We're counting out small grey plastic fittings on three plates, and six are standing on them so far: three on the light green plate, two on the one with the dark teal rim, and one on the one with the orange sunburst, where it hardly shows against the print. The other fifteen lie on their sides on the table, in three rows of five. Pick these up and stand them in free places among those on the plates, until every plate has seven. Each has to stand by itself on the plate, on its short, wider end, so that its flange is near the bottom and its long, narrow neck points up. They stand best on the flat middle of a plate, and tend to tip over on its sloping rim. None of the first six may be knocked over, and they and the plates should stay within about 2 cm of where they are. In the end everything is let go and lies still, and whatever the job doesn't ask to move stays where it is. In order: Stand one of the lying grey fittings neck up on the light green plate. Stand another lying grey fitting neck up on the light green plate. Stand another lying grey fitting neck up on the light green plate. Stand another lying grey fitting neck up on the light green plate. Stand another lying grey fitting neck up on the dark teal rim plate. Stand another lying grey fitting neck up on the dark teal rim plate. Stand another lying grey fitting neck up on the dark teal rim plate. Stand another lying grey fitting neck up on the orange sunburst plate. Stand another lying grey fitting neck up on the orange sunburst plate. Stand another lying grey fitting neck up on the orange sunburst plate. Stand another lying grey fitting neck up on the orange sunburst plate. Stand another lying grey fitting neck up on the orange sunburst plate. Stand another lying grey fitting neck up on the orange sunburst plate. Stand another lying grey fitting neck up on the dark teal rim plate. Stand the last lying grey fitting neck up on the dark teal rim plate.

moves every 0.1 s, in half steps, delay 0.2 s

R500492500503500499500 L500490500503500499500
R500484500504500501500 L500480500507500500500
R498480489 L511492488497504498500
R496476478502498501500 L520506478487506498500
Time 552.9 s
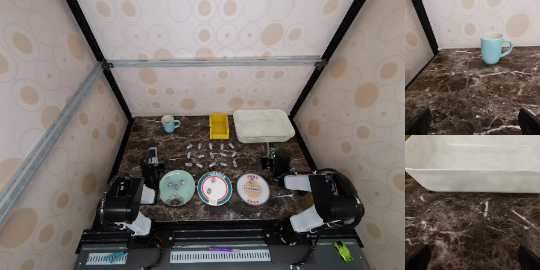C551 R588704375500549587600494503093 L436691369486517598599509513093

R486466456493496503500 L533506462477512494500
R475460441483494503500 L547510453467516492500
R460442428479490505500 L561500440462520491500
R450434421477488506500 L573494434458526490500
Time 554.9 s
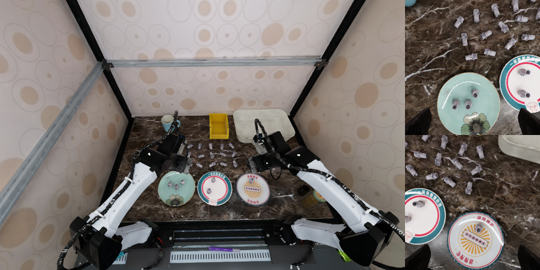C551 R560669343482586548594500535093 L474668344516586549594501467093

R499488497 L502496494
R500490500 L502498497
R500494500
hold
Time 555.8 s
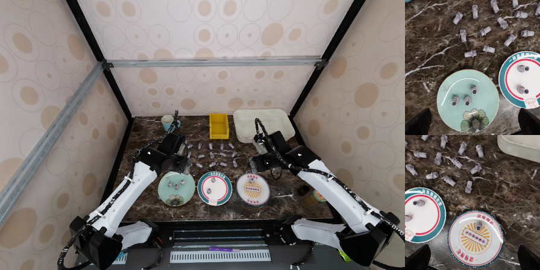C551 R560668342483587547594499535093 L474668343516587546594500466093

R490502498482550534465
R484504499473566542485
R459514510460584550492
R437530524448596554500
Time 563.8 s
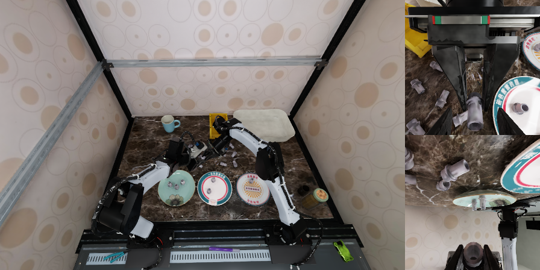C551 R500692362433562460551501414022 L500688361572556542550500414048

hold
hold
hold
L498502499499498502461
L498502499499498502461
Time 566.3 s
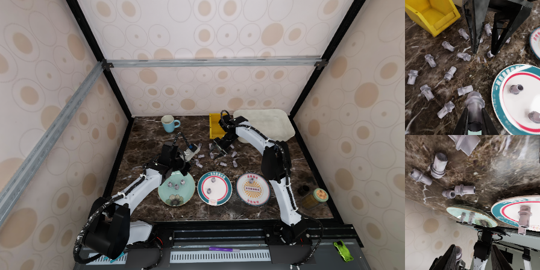C551 R511694365441576473572534440038 L488685353560563550564500423015

R542528524601382480500 L411550414466458520500
R542532520596378474500 L411556411466460520500
R542532524587372470500 L410560413465460522500
R543532525581370464500 L410564413464460524500
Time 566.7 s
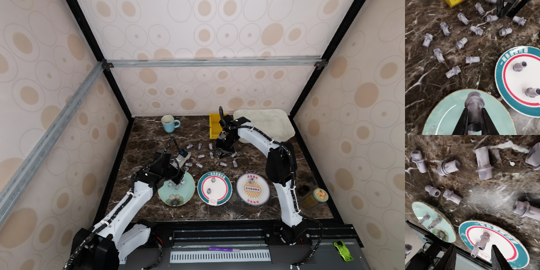C551 R518696366457589486590543502038 L476686343544572554578499437015

R539536525569372463500 L417568416461462524500
R539540517560376459500 L425568419458464525500
R529540515545392463500 L442564436458472525500
R521538512536404466500 L455560449458480522500
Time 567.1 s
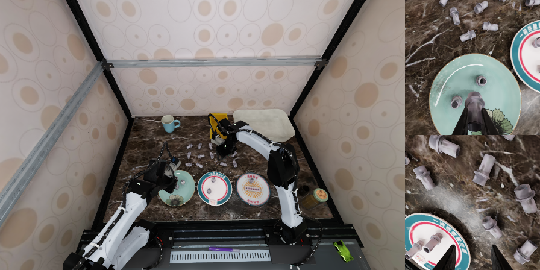C551 R525702366477597497574519565038 L464690333526582551588501453015

R509532511525428474500 L475548466464488517500
R504532508518446478500 L488532479472492512500
R500522507510466485500 L495516489485496507500
R500518507507480490500 L498506492492498504500
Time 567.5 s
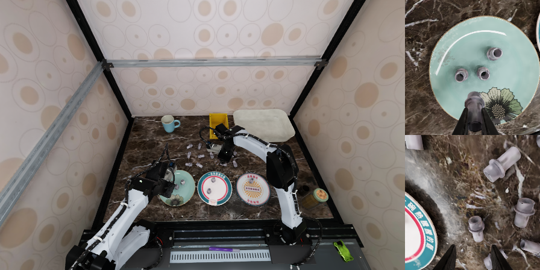C551 R529707365490599504540500592038 L458698326513592537592503461015

R502518508505490493500 L500506490
R500518507503494495500 L500506490
R500518507502496494500 L500508490
R499518504501496496500 L500508490494500501500
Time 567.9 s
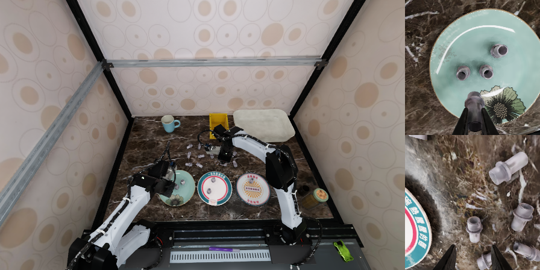C551 R529707366493600506531496595038 L458698327510593534593504463015

R501518503 L500506490
R497518501 L500504493
R498518499 L499504494
R499516497 L499502497
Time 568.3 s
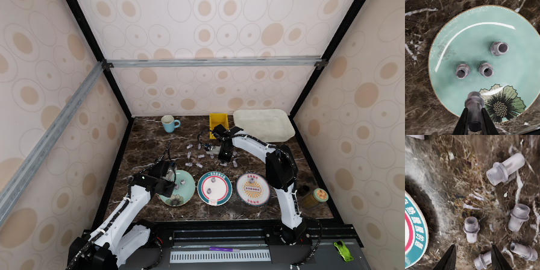C551 R529707367493599508530494595038 L458699326510594533593503463015

R501512498
R501504498
hold
hold
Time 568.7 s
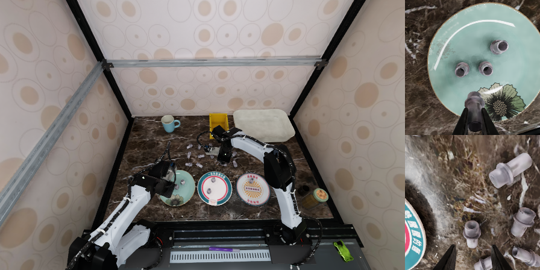C551 R529709366495600507529495596038 L458699325510594532593503463015

hold
R500510500498500499500 L499522502485500504500
R497520501497500498500 L499544504472502509500
R496532499493500495500 L500554507463502511500
R496538499493500495500 L500552510466502510500
R493532503495500497500 L500526510482502505500
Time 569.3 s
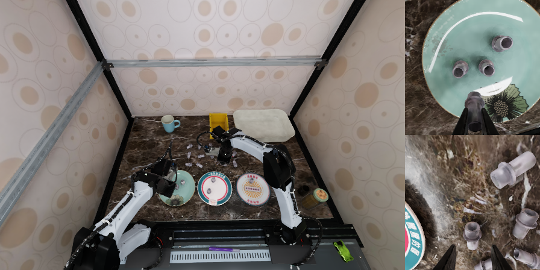C551 R529710366495600507529495596038 L458702325508596527593503463015

R492520504497500498500 L502504511
R492510509 L500494510
R492504509 L500494507
R494500505 L500496507
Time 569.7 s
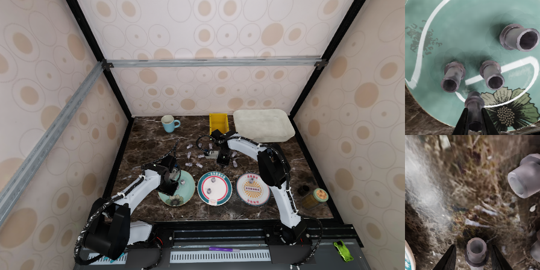C551 R529718365499600501528499596038 L458709325503599510592501462015

R494498505 L500496507
R494498505 L499506502496500502500
R494498505 L498518496491500503500
R494498505 L496522492488500504500
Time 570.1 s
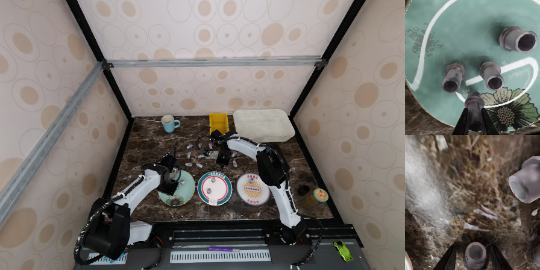C551 R529719365499600501528499596038 L458709326503599510592501461015

R494498505 L497520491488500504500
R494498505502500501477 L497510493493500503520
R494498505502500501477 L498506496496500502520
R498498503500500500488 L499498494501500498513
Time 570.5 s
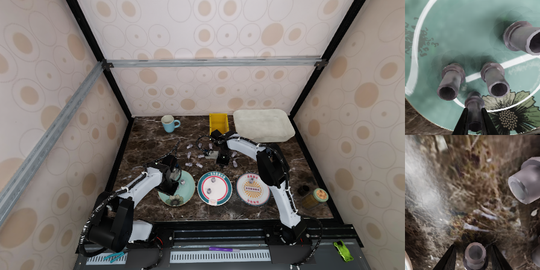C551 R529719365499600501528499596038 L458711325501600506592501461015

R500498500498500499494 L498490496507500497500
R501488498500500500494 L498484496509500497500
R502478497502500501494 L498480496512500496500
R488454482498512510504 L498468499522502493500
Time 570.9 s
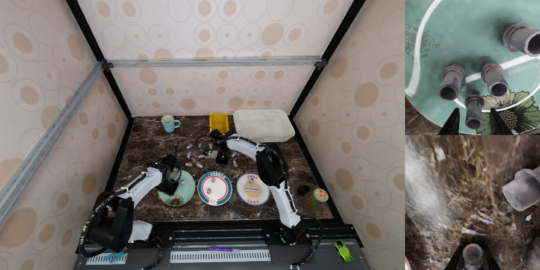C551 R528718367498600502528498596022 L458710326502600507592501461033

R473430469494526523500 L500458500532502493500
R456406465481552538500 L516426533561512496500
R442384467471574553500 L535402566587522502500
R432376472452592559500 L562388582609528505514
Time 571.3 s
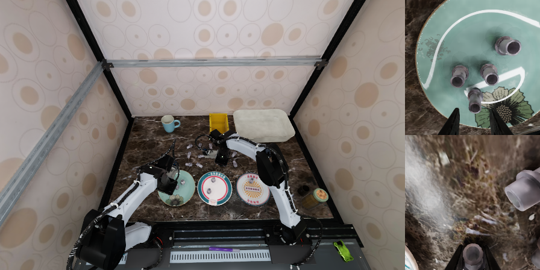C551 R526717365495600500534502594022 L458703328506597523592503461033

R424376476439600563500 L578384588622528509514
R426384478424604557500 L602398581617522510508
R426398473410600552500 L621402582610514510500
R426416473402588544500 L634428581591502512500
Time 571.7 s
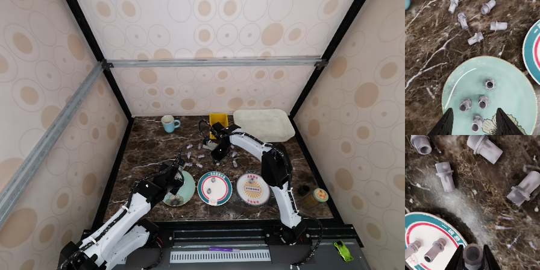C551 R515704363468594490565529570022 L469688336515575565583527451046

R429440475396578537500 L633458578576492514500
R442466479401564526500 L608480572558482511500
R456478479409552519500 L585480566550478505500
R472476488431538515500 L559458563543476494500
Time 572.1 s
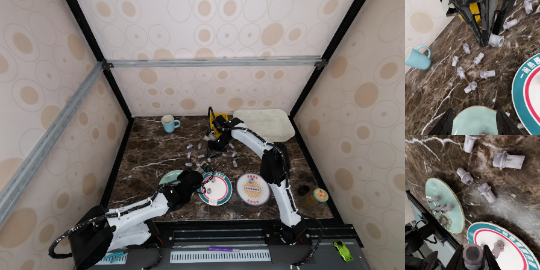C551 R504693362443578475576562520022 L491689344515551585569556454046

R483476493448526512500 L543466554536478491500
R492474497466516510500 L519478550525480493500
R497476498479510510500 L508488552516480494500
R501480496486506510500 L503482538512486494500
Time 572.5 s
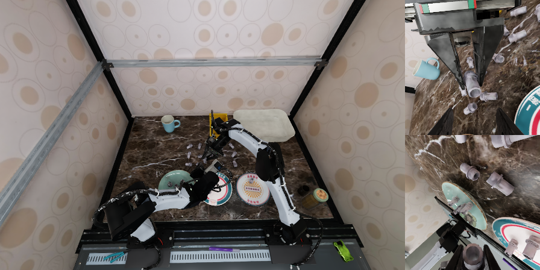C551 R500693361435567464574565486022 L501691353506539592567567468046

R501482496489504509500 L499478526511488491500
R501484496492504509500 L498480510510492492500
R502484497493502507500 L500484507507494493500
R502486497494502505500 L500484507507496493500
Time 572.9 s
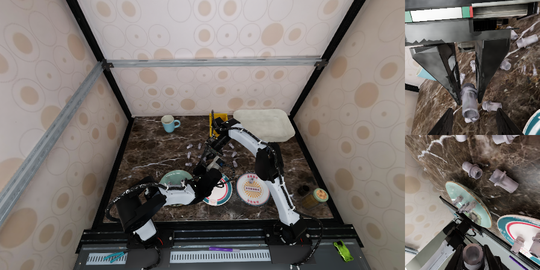C551 R499693361433564463573565480022 L502691357501536593568568472046

R501486498 L501486506507496493500
R500488500 L501488506506496495500
R499492497 L499492504505496496500
R501492498 L499496502
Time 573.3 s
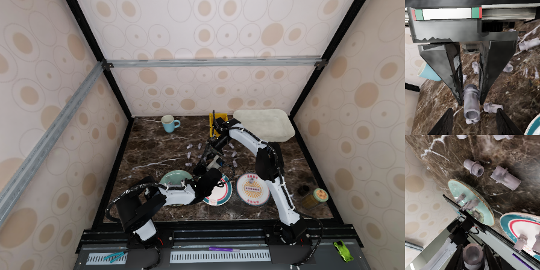C551 R500692361431561462571566477022 L502690358501535594569567475046

R500494500
R500494500
R500494500
R500494500
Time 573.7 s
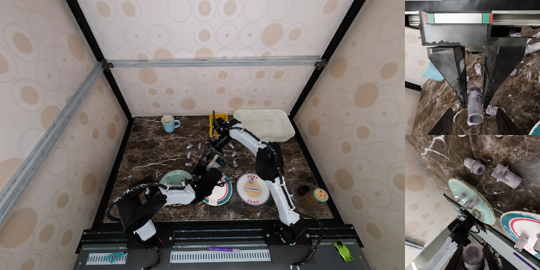C551 R500692361431561461571566477022 L502689358500533595570567477046

R499494502
R499494502
R499494502
R499494502
R499494502
R499496502
R501496503 L500502500498500499462
R501496503 L500502500500500500462
R499496502 L501502498499502502479
L500502500499502502495
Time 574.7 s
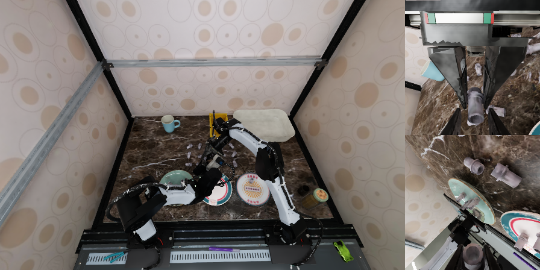C551 R500691361431561461571566477022 L502689358500533595571567477022

L500502500499500502495
L500502500499500502495
L501502498499502502504
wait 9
R502498501502500501517
R501498503502500501517
R503498507502502501511 L500500490
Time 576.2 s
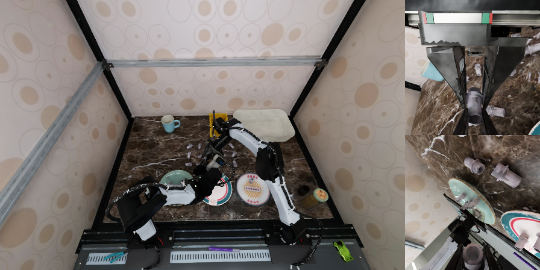C551 R500691361431561461571566477024 L502689358500533595571567477014

R508506510 L499496484499504497500
R525518534515506493500 L491516457486512500500
R543528557531508487500 L485536431470522501500
R564532562549508475500 L466540408456526494500
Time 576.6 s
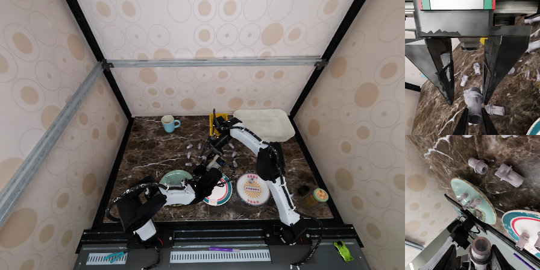C551 R500690362430562463571567478038 L502690357501534594570567475014

R579532555560506466500 L450538400446524487500
R593534538567504456500 L424534389436516477500
R604534536571504450500 L408536380427510471500
R615542531572506445500 L391546373420496469500
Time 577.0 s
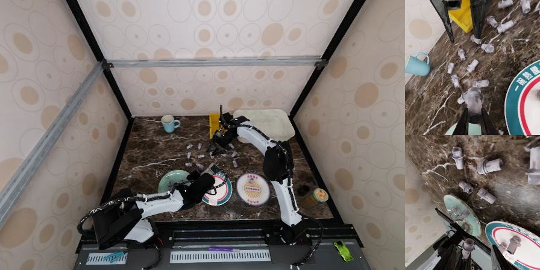C551 R508691369434573479575565488038 L498692347512548587567561457014

R623548534573508441500 L384556366415488468500
R624562525565508438500 L390556382417472472500
R624568518558508438500 L394552400421462474500
R606574508545506441500 L424546430428460484500
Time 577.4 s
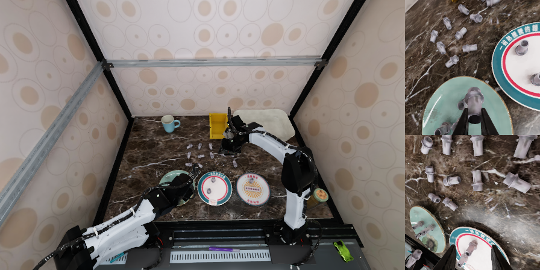C551 R527693368457590511590542508038 L480692330525570567577527443014

R592578501535504446500 L450532456435464492500
R562574499524502458500 L482516480450476495500
R536570493513498468500 L496510495462482498500
R517550497508498479500 L499504497480488498500
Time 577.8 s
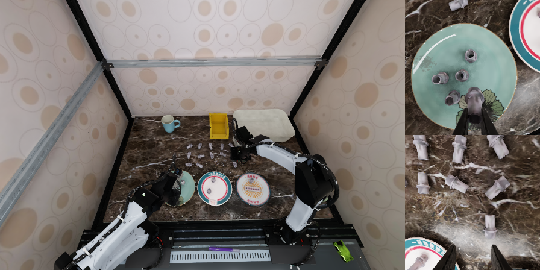C551 R543701366482593531598515513038 L467697322519587545590504456014

R509536501505500486500 L502498497490494498500
R507532500501502491500 L501492498498496496500
R507532497498502492500 L499492502
R507534493497502493500 L501492503
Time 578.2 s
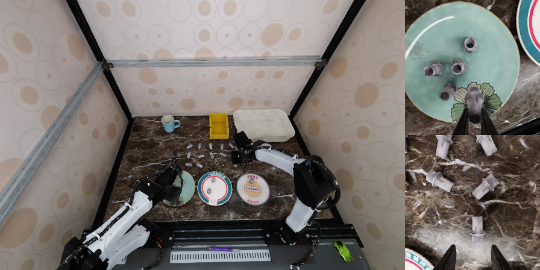C551 R546705366489593536599505515038 L466700321516593533591499460014

R506534492497502493500 L499492504
R506532492496502495500 L501492503
R502524497 L501494503
R503518499
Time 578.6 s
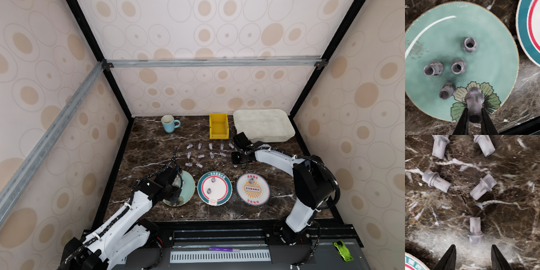C551 R546706366491593537599504515038 L466699321517593533592498460014

R501516498
R502512497
R502508497
R501504498
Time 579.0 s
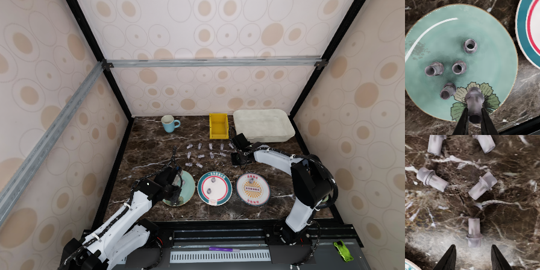C551 R546708366492593536599503515038 L466699321517593534592498461014

hold
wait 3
R500510500497498498500 L501518503487500508500
R500522500493496495500 L502538504475500515500
R500532500492494494500 L503550507467500519500
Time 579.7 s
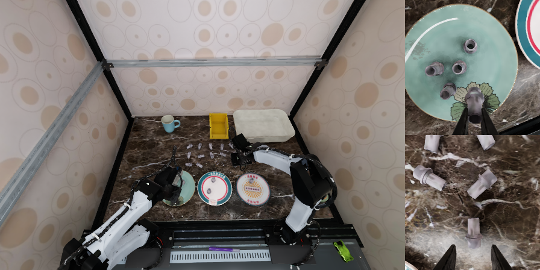C551 R547709365493593536599502514038 L466699321517593534592497461014

R499532502492494494500 L501558503465500519500
R497522505493494495500 L500538500479500512500
R494516508495494497500 L501512503492500504500
R492508512
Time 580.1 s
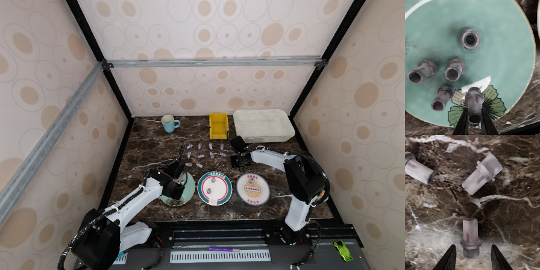C551 R547716364496595530599500515038 L467707322507598517592500461014

R492502512
R493496510 L499504497
R494496508 L498506496
R494496508 L496516492492500504500
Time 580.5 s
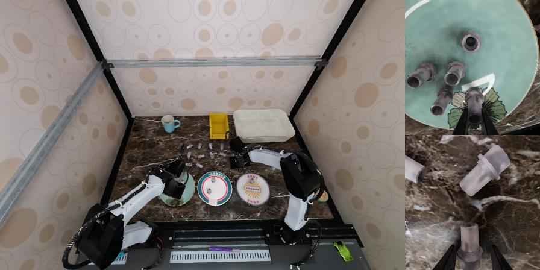C551 R547718364497596528599499515038 L467707322507599516592500462014

R495496507 L495526489487500508500
R495496507 L494526488487500508500
R495496507 L495520489491500506500
R497498505500498500477 L497508493496500502520
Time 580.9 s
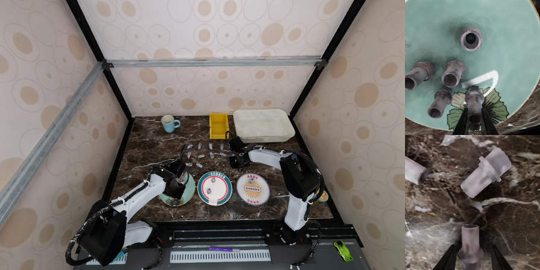C551 R547718365497596528599499516038 L467709322505599512592500462014

R499498502500500500477 L498506496496500502520
R500498500498500499488 L498498496502500501513
R501496498498500499494 L498490496507500497500
R501488498500500500494 L499484497511500495500
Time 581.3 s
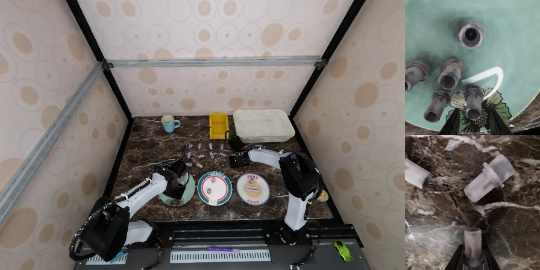C551 R547718365496596529599499517022 L466710321504599510592500462033

R501480498503500502494 L498480496512500494500
R485452514517494507504 L499472494517500490500
R469422534534486511500 L498462492522500486500
R444392542559468514500 L524440497507486466500
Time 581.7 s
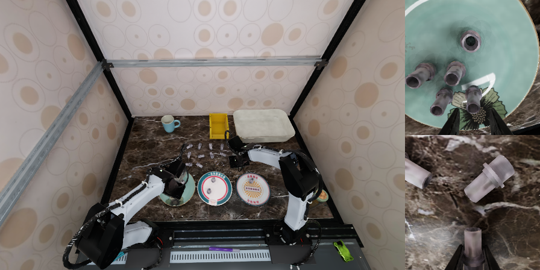C551 R547718365497596528598498517022 L467706322507598516592500462033

R424370542577454515500 L548422501489472446500
R408368524591442509500 L566418538461452434515
R398372517599436505500 L576416572442440426515
R387374512604438501500 L581428597424438423508
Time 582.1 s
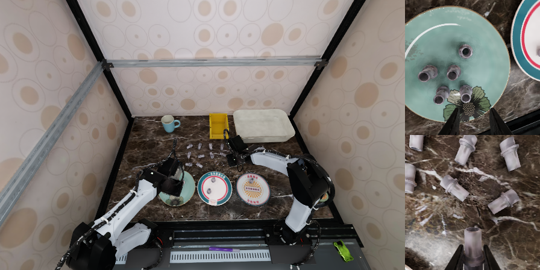C551 R541709368488589543596499529022 L469698324519595524594489467033

R380370512609440500500 L584438600415442419500
R375378505608446499500 L585450595414450421500
R375388498605452500500 L586456596415456422500
R389414496590462499500 L579476579422466434500
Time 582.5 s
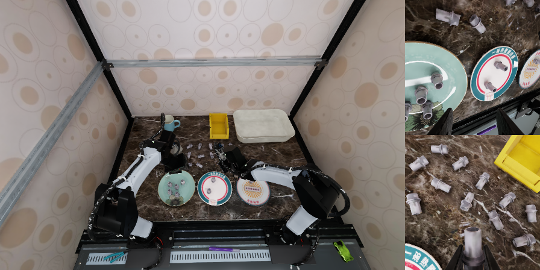C551 R522698365465564569576476560022 L480686346550587506586450513047

R407448494574472498500 L570490561429474444500
R442476496554484499500 L556502529442484457500
R465482498540492501500 L545506509453490470500
R484472501527498507500 L542512488465498480500
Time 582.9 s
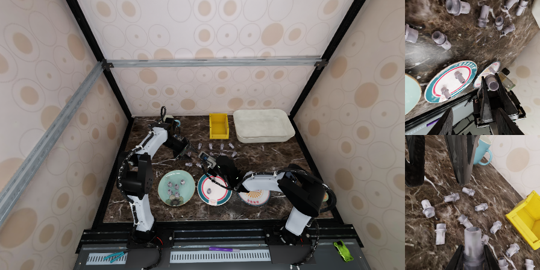C551 R504694363449539577558449564022 L490686363572569492564438546047

R495464504520502509500 L548514480473506486500
R501464503514504512500 L538508477480506491500
R502470501511504512500 L532502478484506491500
R500474500509502511500 L519496479487504494500
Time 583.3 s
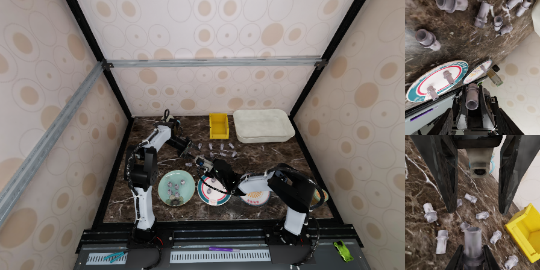C551 R501694363448533579554441560022 L495689365577562486558441556047

R501476498508502510500 L511496484490502493500
R500478500506502509500 L510496485490502493500
R500480500504502508500 L511498484490502493500
R500484500504502505500 L510500485489502495500
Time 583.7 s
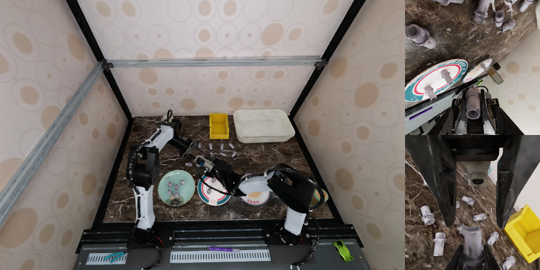C551 R501693363448530580555441559022 L497689364578561483558441556047

R500488500 L508502488492502497500
R500492500 L506502492
R500492500
R500494500
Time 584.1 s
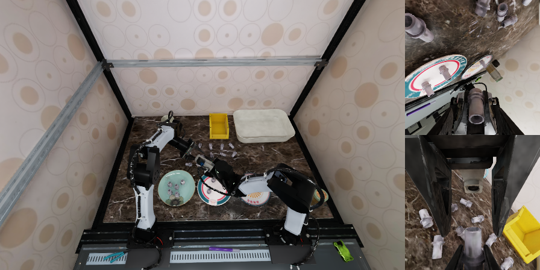C551 R501692363448528581557441557022 L498689363579558480557442558047

R500494500
R500494500
R500494500
R500494500
R500496500
hold
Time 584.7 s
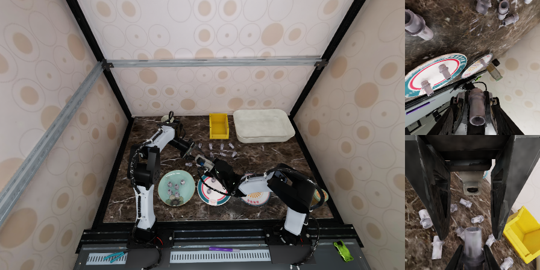C551 R501692363448527581557441557022 L498689362579558480557442558047

hold
hold
hold
L499500502500500500461
L499500502500500500461
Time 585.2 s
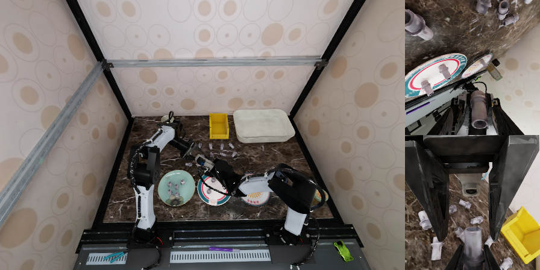C551 R501691363448527581557441557022 L498689362579558480557442558047

L499500502500500500480
R502500504 L497502501500500500495
R502500504 L497502501500500500495
R502500504 L497502501500500500495
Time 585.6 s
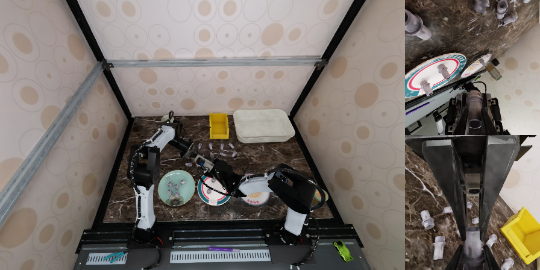C551 R501691362447527580557441557022 L498689363579558480557442558014

R502500504500500500517 L497502501500500500504
R501500503500500500517
R508504496498500499511 L489500502502498501500
R514508490 L482496505505496503500
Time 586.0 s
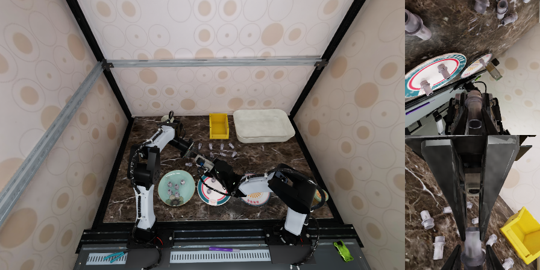C551 R501691362447527580557441557032 L498689362579558480557442558014

R537544482473506496500 L458502500519498518500
R558580477450514495500 L433510498534500531500
R563584490430526500500 L420508479555512550500
R567582502419538505500 L415498468572522565500
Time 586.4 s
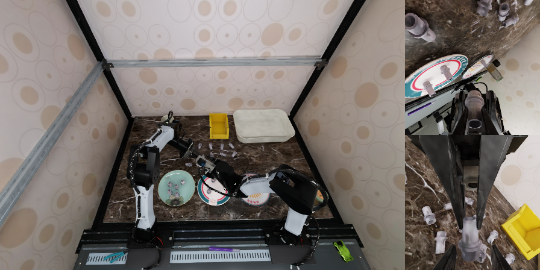C551 R503693361448531580557444560038 L496690362578560481559442557014

R558568518410552511500 L417496447582534574500
R545552526407560515500 L419502434585542581500
R533548537410566518500 L429516417582548581500
R530566541412568512500 L434524413579552579500
